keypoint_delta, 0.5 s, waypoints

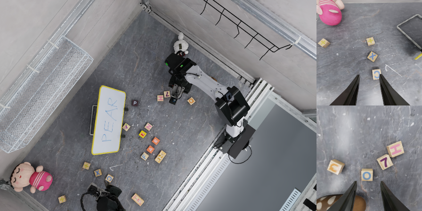R 99 1162 171, -10 97 -24, -93 0 38, 51. L -253 1129 -290, -52 76 40, 61 0 80, 45. Camera 1210, 0 100 8, 100 0 0

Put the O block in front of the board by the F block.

R502533494506499499498500502 L500500500497500496503500504
